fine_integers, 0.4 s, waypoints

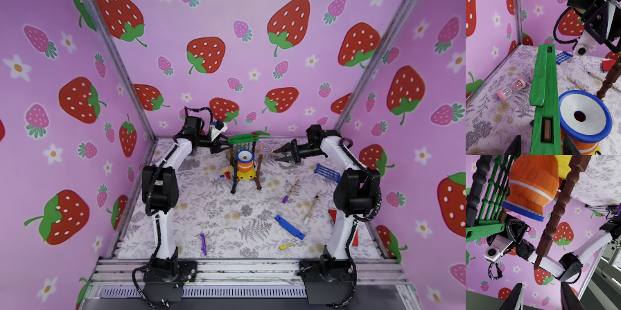R 395 -132 254, 1 96 -28, -92 -10 -38, 32. L 482 75 239, 17 -94 -31, -98 -19 5, 36. Camera -124 55 882, 64 0 -77, 0 -100 -1
39499,-13234,25424,-16106,10720,7895,3243,48216,7536,23940,16153,-12779,11147,3570

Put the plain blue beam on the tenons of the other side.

39498,-13236,25434,-16099,10710,7896,3318,48255,7274,25174,15414,-13005,11683,3598
